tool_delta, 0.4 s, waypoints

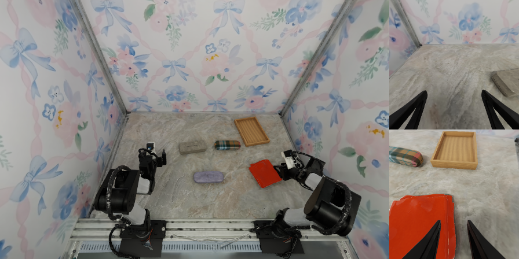R 481 830 422, -25 66 71, 95 2 32, 46. L -211 803 493, -3 31 95, 100 2 2, 93. Camera 875, 1 77 63, 100 -2 0

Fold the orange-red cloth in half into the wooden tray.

R481496520502502497499
